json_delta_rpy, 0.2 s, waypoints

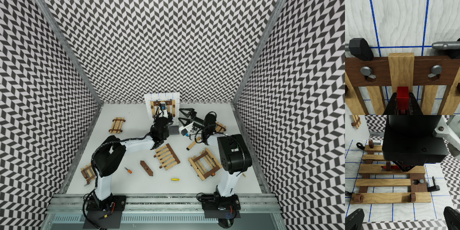R 428 -102 229, 49 87 8, -9 -4 99, 92. L 467 4 241, 100 7 -2, 7 -100 -2, 11. Camera -113 -59 887, 63 1 -77, 0 -100 -1

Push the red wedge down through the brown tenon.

{"right": {"rotation": {"roll": 0.0, "pitch": 0.0, "yaw": -0.1}}, "left": {"position": {"x": 1.1, "y": 1.0, "z": -18.4}, "rotation": {"roll": 0.8, "pitch": 1.3, "yaw": 0.2}, "grip": 0.00}}
